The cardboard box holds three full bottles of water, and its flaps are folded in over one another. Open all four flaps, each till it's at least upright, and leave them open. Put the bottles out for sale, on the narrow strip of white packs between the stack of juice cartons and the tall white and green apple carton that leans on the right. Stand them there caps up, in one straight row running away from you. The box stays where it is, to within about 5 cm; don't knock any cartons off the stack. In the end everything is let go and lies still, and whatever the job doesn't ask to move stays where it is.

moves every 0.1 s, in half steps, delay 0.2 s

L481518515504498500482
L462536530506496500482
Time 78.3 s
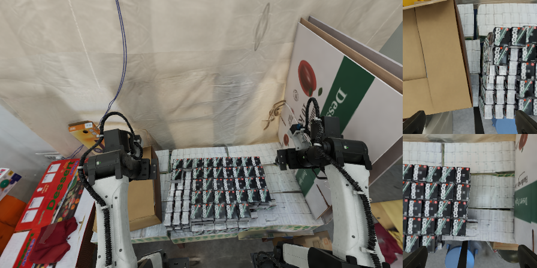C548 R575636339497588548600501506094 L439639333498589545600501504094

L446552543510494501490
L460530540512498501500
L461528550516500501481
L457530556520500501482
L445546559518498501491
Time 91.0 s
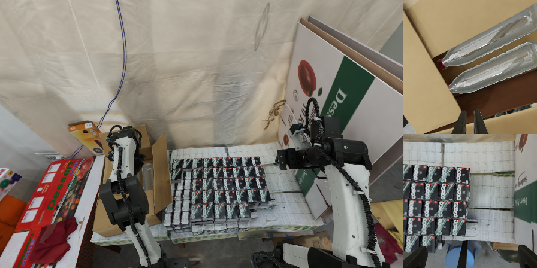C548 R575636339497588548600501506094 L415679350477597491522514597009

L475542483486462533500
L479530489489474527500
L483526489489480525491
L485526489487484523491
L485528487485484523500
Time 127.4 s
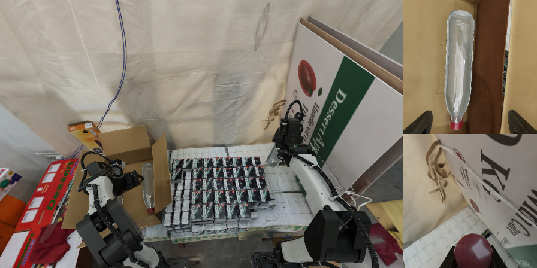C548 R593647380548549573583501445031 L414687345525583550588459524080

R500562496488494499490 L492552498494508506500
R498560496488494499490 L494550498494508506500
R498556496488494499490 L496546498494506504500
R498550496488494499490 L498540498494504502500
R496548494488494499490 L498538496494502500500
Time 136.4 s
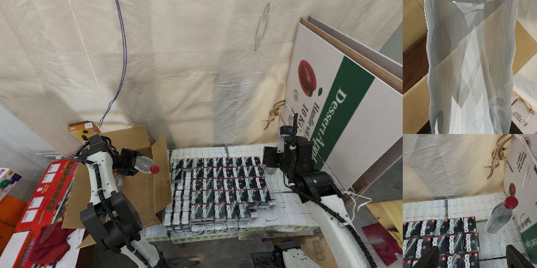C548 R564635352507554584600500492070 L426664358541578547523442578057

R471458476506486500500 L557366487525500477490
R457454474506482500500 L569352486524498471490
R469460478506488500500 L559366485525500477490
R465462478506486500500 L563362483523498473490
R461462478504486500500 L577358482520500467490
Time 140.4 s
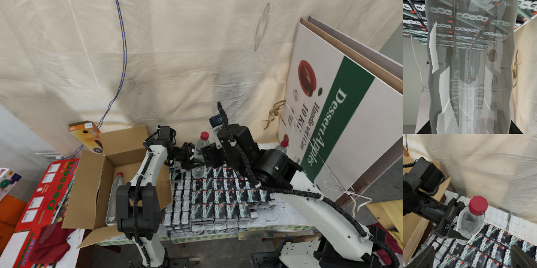C548 R503615344461552576589500545079 L496660358587548511484506599057

R504486492 L513420485516508471490
R504492496 L511424485513508473490
R504494496 L511430485513506477490
R502496498 L509438484511506481490
R502496498 L507454488509504484490
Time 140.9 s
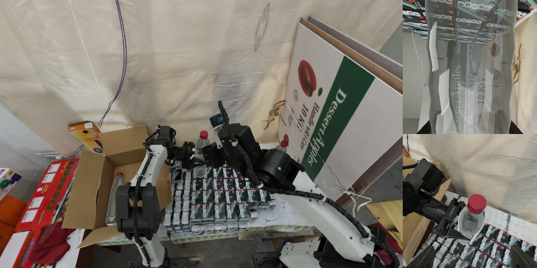C548 R503613343461552576589499546079 L497658358589544510486506599056

L504474494503504490490
L502494502
L498504504
L498506506
L498508506
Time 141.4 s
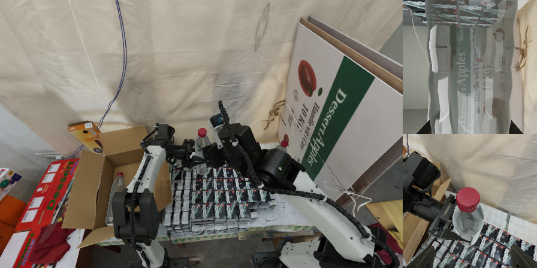C548 R503613343462552576589499545079 L498650356593535510489501599056

L498510504
L498512502
L498514502
L498514502
L498512504
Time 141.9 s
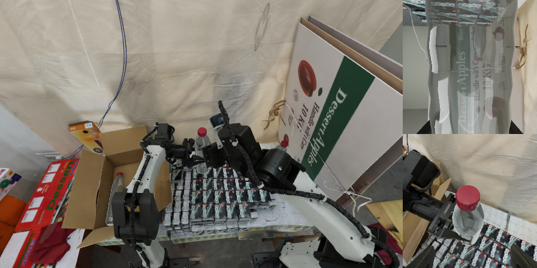C548 R503613343462552576589499545079 L498649356593535510489500599056

L500510502
L500506502
hold
hold
R485508523
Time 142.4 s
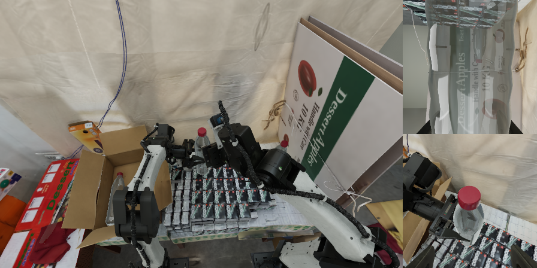C548 R503613343462552576589499545079 L498650356593536509489503599056

R471518549
R458524568
R446530579
R452522570
R461506556502494504500
R468492546504494506500
R470490545504494506500
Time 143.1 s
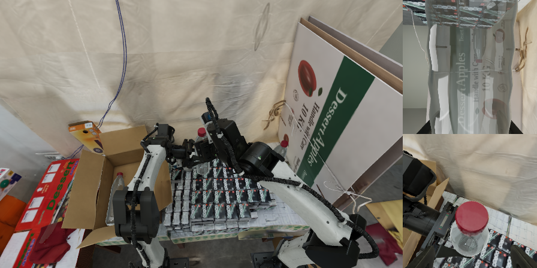C548 R498618352464554576590498544079 L498650356593536509489502599056

R474500535504494504500
R479510527
R483510521500496502460
R485512519500496500460
R485512519498498500460
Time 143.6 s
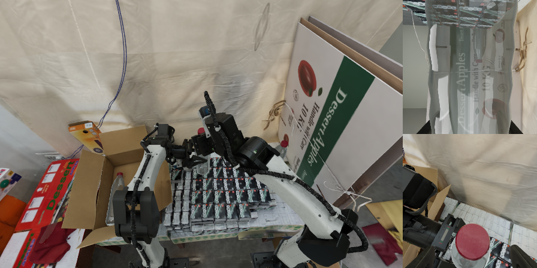C548 R496615356462551577589499545069 L498650356593536509489502599056

R487512517500498500460
R491506512500498500469
R494504508500498500473 L502498498
R496504506500500500473 L502496498
R496502506500500500473 L502496498
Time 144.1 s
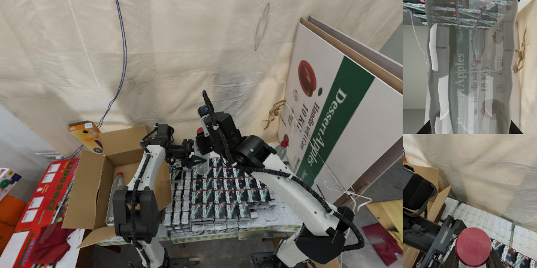C548 R494617357461552576589499546028 L497651357593536510488503599056

R498502504 L504496496
R498502504 L504496496
L504496496502502498538
L504494496502502498538
L504498496502502498531
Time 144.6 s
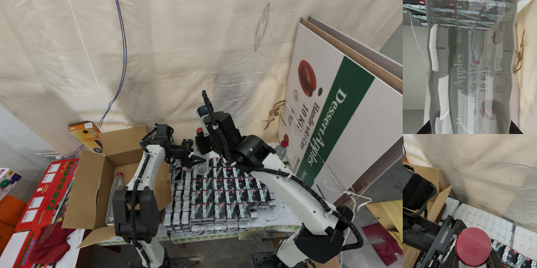C548 R494617358460552576588500547028 L497651357593536511488503599059

R506466494510502509490 L496520496496496508500
R512428491519502517490 L492532500491494512500
R510418495521502519490 L492536500489494511500
R510420495521502519490 L492536500489494511500
R508430494519502517490 L466522496491494512500
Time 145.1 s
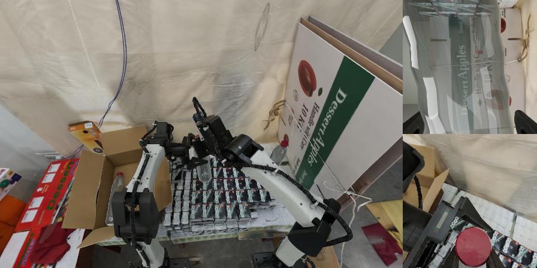C548 R492627359464561570588497548028 L499646357595530509491498600093

R506448498513502513490 L440500493495496510500
R500474504508502506490 L424484490498498508500
R526500507502512500490 L418476496507496512486
R554512507498520498490 L428490492509496518486
R582514504498528498490 L429500486515496527492
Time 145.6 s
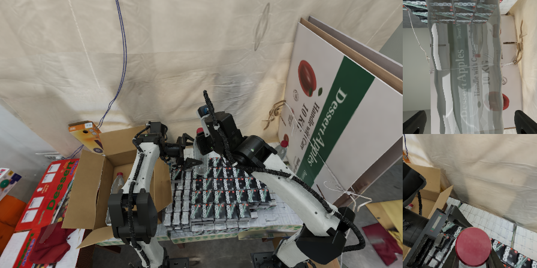C548 R494617357459551576588500547028 L491644356593535513488493599090

R600510499498534498490 L421494486520496533500
R604502497500536500490 L413486485530496538500
R600504495498536500490 L411480481534498540500
R598514495496536500490 L417482476536500542500
R598524495492536498490 L419484476536500542500
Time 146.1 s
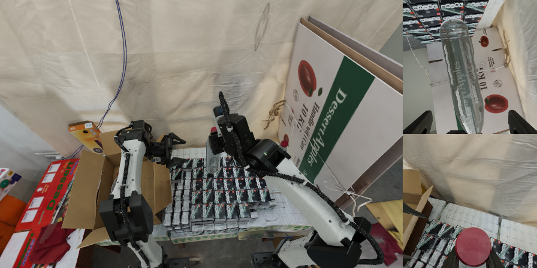C548 R509616358472550582594499533028 L477642356585547523487477596080

R598532495490536495490 L419488478536500544500
R598532495490536495490 L415492480536500546500
R598532493490536495490 L411498479532502548500
R601532491488536495490 L409504481529502550500
R601532491488536495490 L407510479525504553500
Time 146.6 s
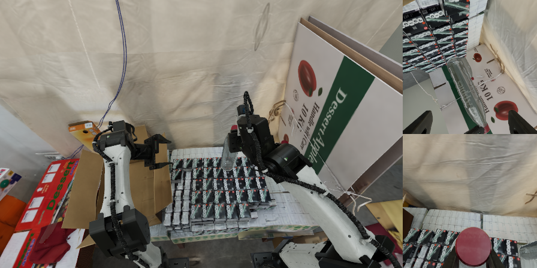C548 R527615358488548587599500513028 L462639352571560538494452587080

R601534491488538495490 L405512479523506555500
R599538491488536495490 L401516477519508557500
R597540489486536495490 L397520477515510559500
R567538491486526495490 L427518480508508542500
R565536491486526495490 L427520480504510542500
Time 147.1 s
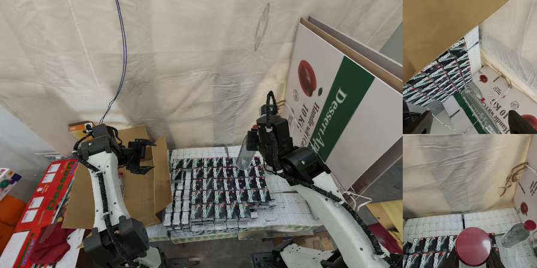C548 R546615357507547588600501492028 L445640349551571548512439578080

R569536492486526495490 L421522478502512546500
R558538493486522497490 L429518478500510540500
R567538491486526495490 L423522478498512542500
R571538490486526497490 L417528478494516544500
R561536491486522497490 L425526480492512538500
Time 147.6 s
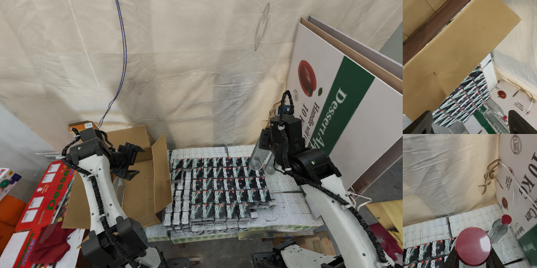C548 R558615357519547586598501478028 L433644347536580548529441575080

R567536491486524497490 L419536480488516537500
R567536491486524497490 L413544482484520537500
R556536493486520497490 L421542486482516533500
R558540493486522497490 L419552484478520533500
R558544495486522499490 L419554482476526535500
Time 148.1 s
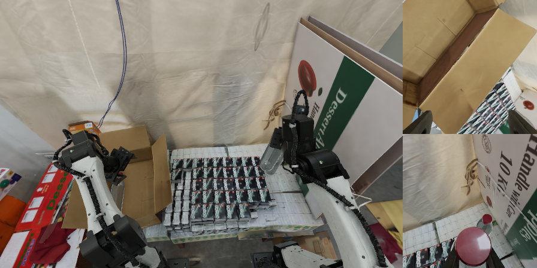C548 R572616356532547582593500463028 L421648343521587544550452572080

R548542496486518499490 L427546484478522529500
R552544497488520499490 L423554482478524531500
R552546499490520499490 L421558482480528535500
R540544502492516500490 L433548487484522529500
R534556506492510500490 L431564488482526529500
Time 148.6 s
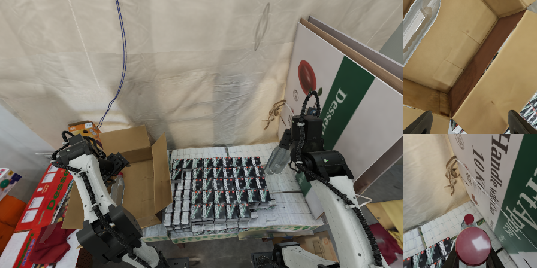C548 R582619354542549576588499452028 L410656340511594532566469568080

R526564507494506500490 L426576490480530533500
R524576509 L423592488476536537500
R523584513 L420598490476538539500
R517586517 L422596492476540539500
R515584519 L424592494476540539500
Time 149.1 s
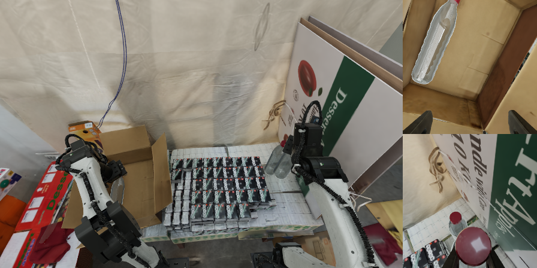C548 R589630354548551572584498446027 L403666337500597523582487556080

R507556516 L438566499482530531500
R505548516 L446562501482528529500
R507540514 L452560502483526527500
R509544514 L458564500483526523500
R505538510 L464552500485518517500
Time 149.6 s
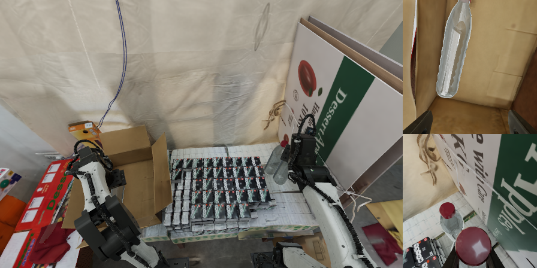C548 R592643355548552571584497446027 L395679336487598515593507537080

R504538508 L468546502485518515500
R502534508 L472542503487516515500
R504536508 L478546501485516513500
R504534506 L482546499485514511500
R504534506 L482542501485512511500
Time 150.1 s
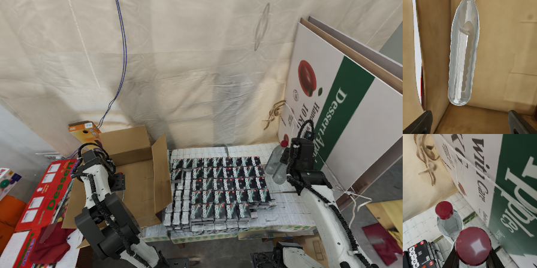C548 R594649356548551572584498446027 L392685335480597513595517526080

R502532506 L480540501487512511500
R502532506 L482540501488510509500
R502530506 L482538499488510509500
R502526506 L484534499488506507500
R500520506 L486530499490504505500
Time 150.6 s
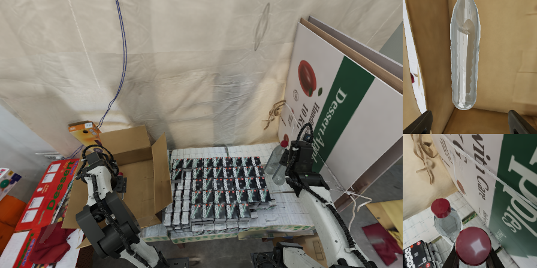C548 R594652356548550572584498446027 L391688335476597511596521519080

R498518504 L488526497490502503500
R498520504 L488526497490500503500
R498520504494498502490 L490526495490500503500
R498520504494498502490 L490526497490500501500
R500518502 L492522498492500502500
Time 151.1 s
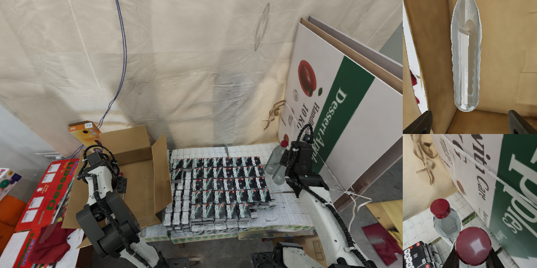C548 R595653357548550572584498446027 L390689336475596510596524516080

R500516502 L494512498
R500516502 L494500500
R500512502
R500510502
R500506502
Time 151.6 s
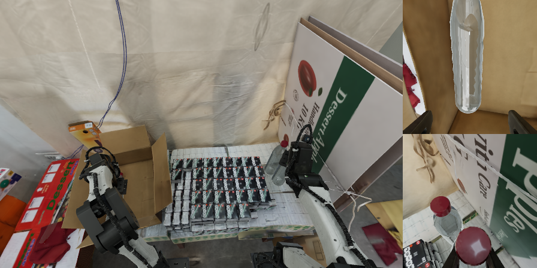C548 R594654357547551572585498447027 L389692335474596506596525515080

hold
hold
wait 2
R498510498 L492526504
R498520496 L484556505
R496526496 L480572505500500502500
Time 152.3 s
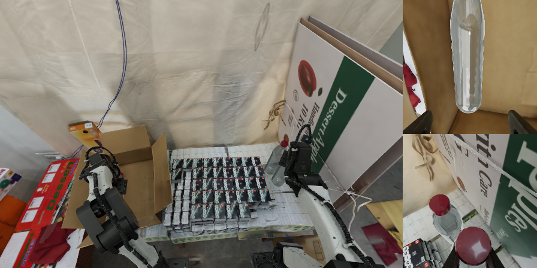C548 R594655357547552572585497447027 L389692335474596506596525515080

R496526496 L480586503
R494520498 L472584505
R496508500506500500490 L470564506504498504500
R498502502508502500490 L466566504504498504500
R500500502508502498490 L466568504504498504500
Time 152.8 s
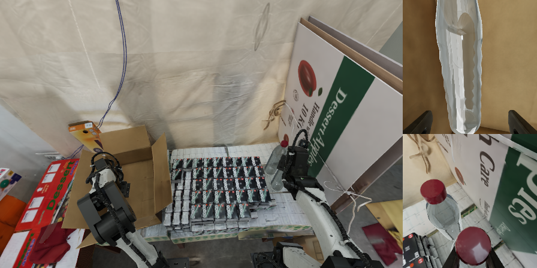C548 R594662356546554570585496447027 L387705337474596505596525513080

R498500502508502498490 L468572502
R500504502 L472570499
R498510498 L474558497
R498514496 L476548499
R498514494 L482532495
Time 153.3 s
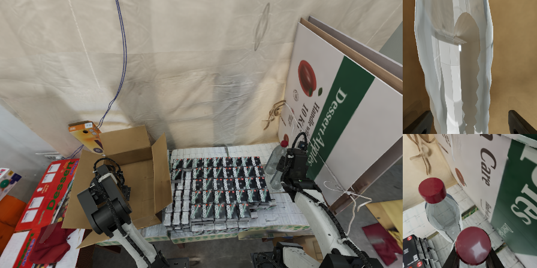C548 R594664356547552571585497447027 L383718338473596506596526513080

R496514494 L490522493
R496514492 L495512490
R496514492 L495510488
R496514492 L497510486
R496514492494500502490 L497510486
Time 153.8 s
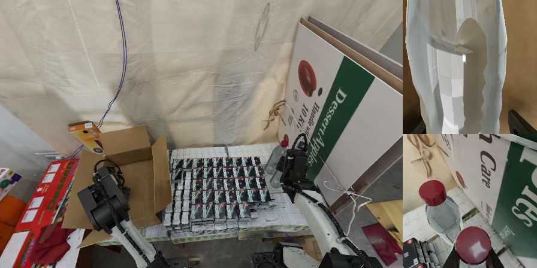C548 R595664357547550573584498446027 L380723340471596507595528513080

R496514492494500502540 L499510488498496498460
R496514492494500502540 L500506492500498498460
R497516490492500502535 L506508494500498496460
R495534482484500503505 L508508494498498496460
R495540482482500503500 L506508492498498496460
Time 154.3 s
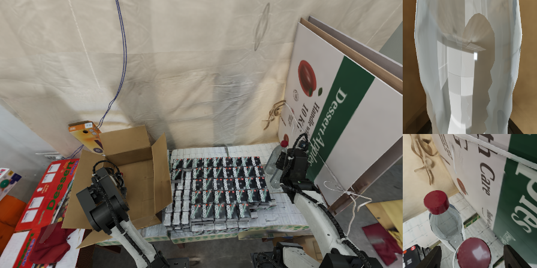C548 R595661358548545575584500446066 L379723339470595507595529514057

R497540482482500503500 L506508492498500496460
R497540482482498503500 L506508492
R499538482482498503500 L506508492
R499528484484500503500 L506508492
R497518488488498503500 L506506492
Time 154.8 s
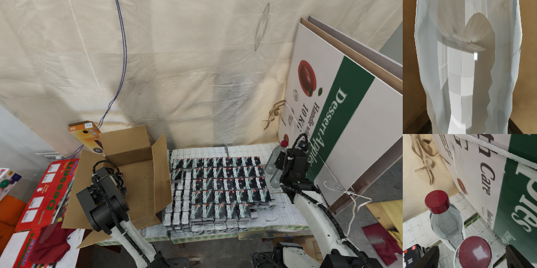C548 R595661358548546575584500446069 L379723339470595507595529514057

R489494479492498502500 L510478493
R481472471 L514448491
R477460471 L514432493
R477448473 L516404493500498498490
R481444475502500500500 L516376495502500500490
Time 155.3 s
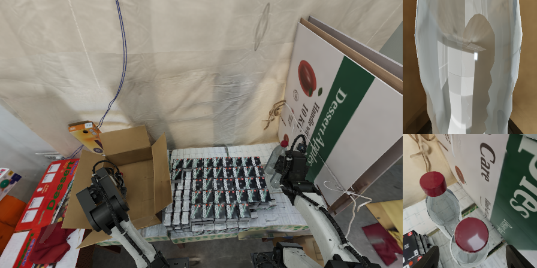C548 R592664353547552572585497447069 L379723339471595507595528515057

R483444477 L510362503506500504490
R483446481502498500500 L497342518522496509490
R491460489 L480352535527496517490
R496472496 L467364548531496522490
R494468496502500498500 L465354548537494524490
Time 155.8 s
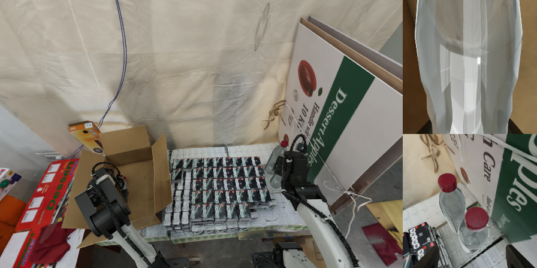C548 R588657349545552573586498449069 L387718332482598500597518514057

R494468498 L466368546535494522490
R488454497506496498500 L468344546543490524490
R494456500506498498500 L466354546539492524490
R496458500506498500500 L468364544537494524490
R490458503506494500500 L474354543539494522490
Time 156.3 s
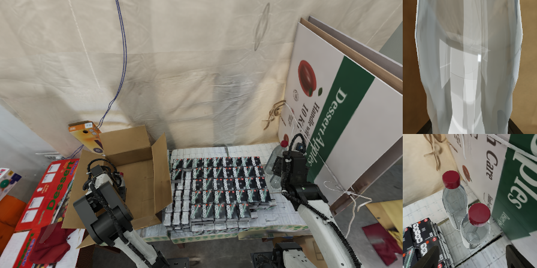C548 R586655348543553573587497451069 L387709333480598506597518518057

R484456505504490500500 L480336543545492522490
R484456507506490500500 L478342543543492522490
R486462507506492500500 L474356545541494524490
R482464507504488500500 L478352545543494524490
R482466507504488500500 L478362543541496522490
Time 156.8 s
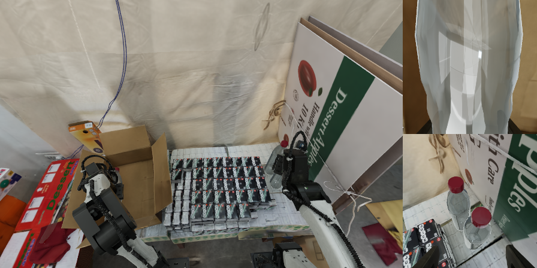C548 R585652348542553574588497452069 L387701333480597513596517523057

R486464507504488500500 L476366543539496524490
R479462511504484500500 L482344545545496524490
R481464511504486498500 L480356545543496524490
R486466509504488498500 L478364543539498524490
R479464511504484498500 L484346547547498526490
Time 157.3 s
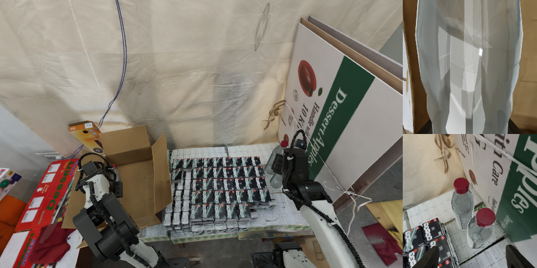C548 R583650348539553575589498455069 L389695334479596519595515526057

R481466511502486498500 L482356545543498524490
R483466511504488498500 L480360545541498526490
R479464513504484500500 L486342547547498526490
R481472511502484500500 L484352545545498526490
R485472511502486500500 L482356547543500526490
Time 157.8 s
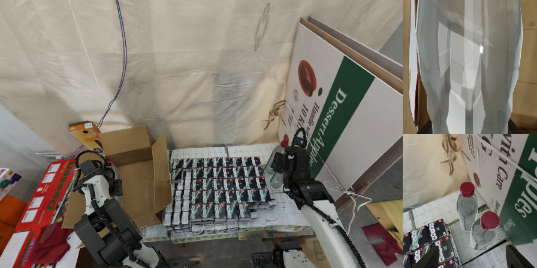C548 R581647349536552577591498458069 L390689334479595524595514529057

R489476509502490498500 L478364547541500526490
R489476509502492498500 L478370547539500526490
R483468513502486498500 L489344550549502527490
R483468513502486498500 L489344552549502527490
R485472513502488498500 L487348551547502526490
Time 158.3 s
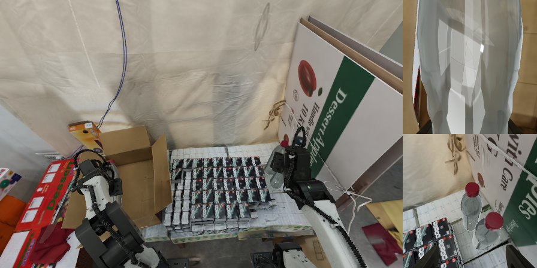C548 R580646349533552578592499462069 L391686334479594527595512530057

R487482511500490498500 L483360549543502528490
R481476515500486498500 L493346552549502527490
R481476515500486498500 L493346552547504526490
R483476515502486500500 L491348552547504526490
R487482513502490500500 L485356549545504528490
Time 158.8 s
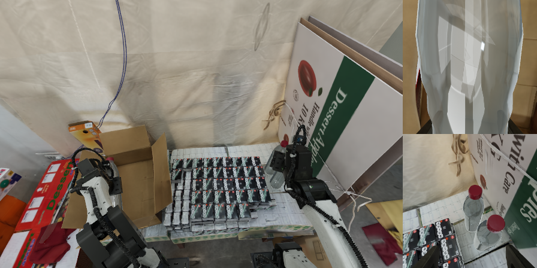C548 R579644350531552580593499465069 L393682335479593532594511531057

R489484511500492498500 L481364549541502528490
R491484512500492498500 L481366549541502528490
R491484512500492498500 L481364549541502528490
R483478513502488498500 L493342552549504527490
R488484509502490500500 L496360548545504524490
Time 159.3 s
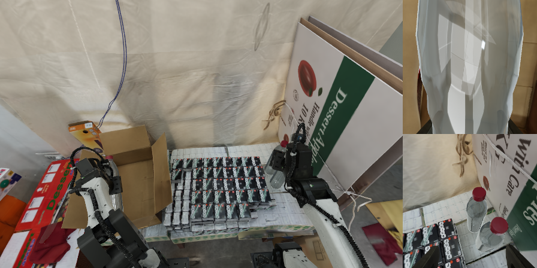C548 R578643351528552581594499467069 L393679335478591535594510532057

R490488505500492500500 L500390538537504520490
R484486507500488500500 L512408533533506514490
R477480511500486500500 L526406535536508510490
R471476513500482500500 L538388538542510510490
R475482511500484500500 L532390534540510510490
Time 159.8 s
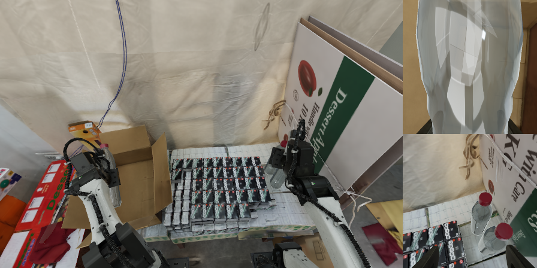C548 R575640352524551583596499473069 L395664339474583549594511532057

R474484509498484500500 L540388536542512510490
R472486509498482500500 L544392538544514508490
R467480510498480500500 L556388541546516508490
R474486507500484500500 L542398536542514508490
R470484506498482502500 L546400538544516508490
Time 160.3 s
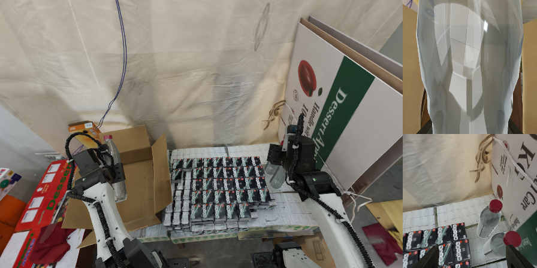C548 R571636354516551585598499482069 L404654342478576561596506528057

R462484506498482502500 L550402543546518506490
R458478508500480500500 L560400547548522506490
R452478506500480500500 L572398550552528507490
R452478504498482500500 L578400550554530505490
R454480504498484500500 L572410548552528505490
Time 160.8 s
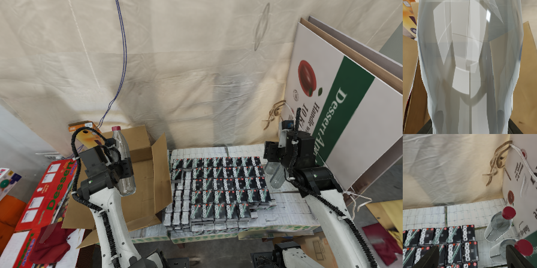C548 R565631356506551586600500493069 L416645346487567573598499519057

R452480502498484500500 L574416550552530503490
R448484499498484500500 L575418552554530501490
R450484499498486500500 L570418550552528503490
R450484497498486500500 L576414548554532501490
R448484497498488500500 L580412548558534501490
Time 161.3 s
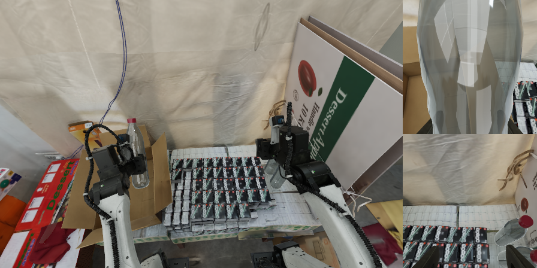C548 R556627356497551586600500503069 L430640350501557582600493503057

R454486498498490500500 L572412544558530501490
R452486498498490500505 L580416542558532499490
R454486498498492500505 L584414542558534499490
R460488498498494500500 L576412538558532499490
R458486498500494502500 L580414536560534497490
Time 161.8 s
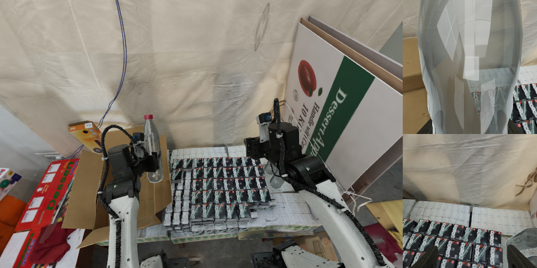C548 R542623356485551585598499518073 L446640356521546586598487483057

R458486498500496502500 L584418536560536495490
R460486500500496502500 L576422534558532495490
R458484500498496502500 L582430534556536495490
R458484500498496500500 L584438538556536493490
R460486500498496500500 L576446536552532493490
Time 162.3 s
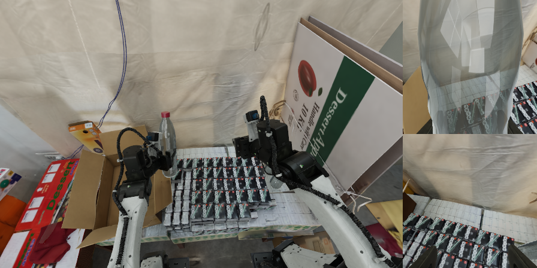C548 R532620354477551583596499527074 L461640359538534586592484465057

R458488500498496500500 L581454530553534491490
R458488500498496500500 L581454526555534491490
R460488500498496502500 L577450524557534491490
R460488500498496502505 L579454520557534489490
R460490500498496500505 L579458516557534489490
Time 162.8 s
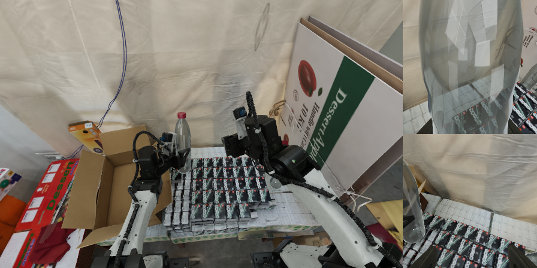C548 R520615354469551580593499537074 L477645364558521579581482445057

R456488500498496500500 L575460512557532489490
R472496503 L554450505553524491490
R482498505498502500500 L542450500551520491490
R488500505498502500500 L534448498551516491490
R484496503 L534454500548516492490
